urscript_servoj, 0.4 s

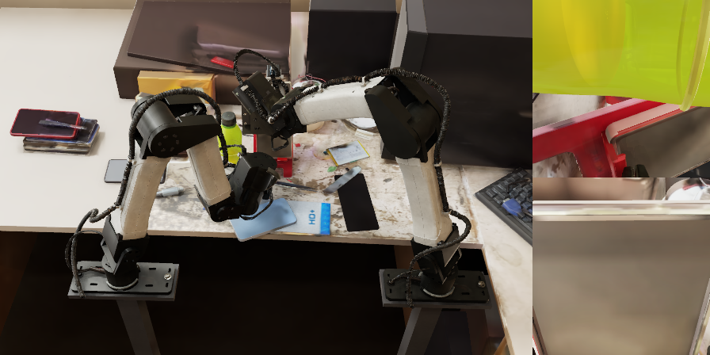R joints 54 112 80 -20 40 37, 372 17 131, 80 0 -60, 3 -100 3, 94. L joints -59 113 30 59 -47 -108, 303 39 60, 95 -17 -27, 27 -4 96, 1. Camera -661 4 1019, 69 2 -73, 3 -100 0
servoj([0.9421, 1.9518, 1.3927, -0.3441, 0.6978, 0.6445]) # right
rq_move(0) # right
servoj([-1.0342, 1.9774, 0.5301, 1.0377, -0.8176, -1.8806]) # left
rq_move(251) # left

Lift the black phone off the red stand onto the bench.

servoj([0.9340, 1.9608, 1.4009, -0.3211, 0.6940, 0.6303]) # right
servoj([-1.0257, 2.0096, 0.5287, 1.0769, -0.8040, -1.8710]) # left
rq_move(247) # left
